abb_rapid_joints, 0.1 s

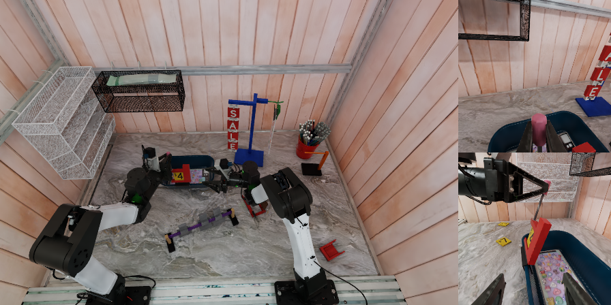R joints 24 130 60 69 -56 -1, 400 24 123, 18 98 0, 98 -18 1, 60. L joints -16 94 36 55 2 -6, 442 170 204, 95 -32 -5, -31 -94 11, 13. Camera -114 -51 893, 64 -2 -77, -3 -100 0
T_ROB_R: MoveAbsJ [23.9,129.6,60.2,69.5,-55.9,-0.7], vmax, fine, tool0;
T_ROB_R: g_MoveTo 59.8;
T_ROB_L: MoveAbsJ [-16.2,94.0,36.2,55.3,2.4,-6.2], vmax, fine, tool0;
T_ROB_L: g_MoveTo 13.4;

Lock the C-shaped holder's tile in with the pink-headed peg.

T_ROB_R: g_MoveTo 60.1;
T_ROB_L: MoveAbsJ [-16.6,94.6,35.5,56.8,1.6,-6.2], vmax, fine, tool0;
T_ROB_L: g_MoveTo 8.6;
